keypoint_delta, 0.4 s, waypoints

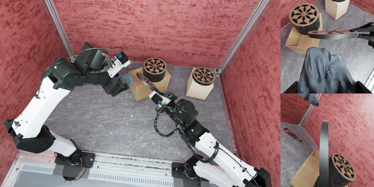R 85 591 418, -57 1 82, 64 -61 46, 9. L -63 514 408, 59 69 41, 57 0 -82, 74. Camera 904, 2 83 56, 100 -3 0

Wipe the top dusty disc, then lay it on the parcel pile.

R499496499521500515483496488 L510507507477499535524499467
